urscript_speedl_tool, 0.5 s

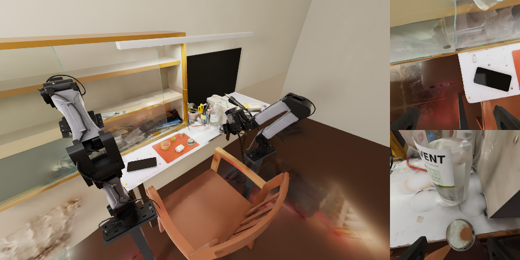R 215 632 915, -46 55 70, 85 4 53, 74. L -446 383 520, -25 88 41, 86 0 51, 90. Camera 689, 0 58 81, 100 0 0

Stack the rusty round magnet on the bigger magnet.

speedl(in_tool([-0.003, 0.016, 0.010, -0.03, 0.00, 0.02]), a=5) # right
rq_move(53) # right
speedl(in_tool([0.000, 0.000, 0.000, 0.00, 0.00, 0.00]), a=5) # left
rq_move(4) # left
